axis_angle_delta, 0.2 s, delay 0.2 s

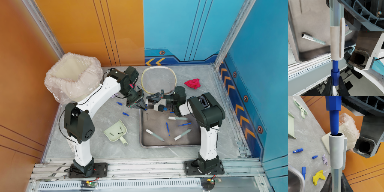R 356 -24 150, 8 100 -1, 48 -3 88, 14. L 266 -5 206, -29 -60 -74, 25 -80 55, 10. Camera -120 -8 912, 55 1 -84, -2 -100 -2

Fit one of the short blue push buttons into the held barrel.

right position: 0.1 0.0 -0.1; rotation: -0.15 0.37 -0.92 0.3; gripper: 0.0
left position: 1.1 -0.1 -0.4; rotation: -0.10 -0.98 -0.15 0.3; gripper: 0.0
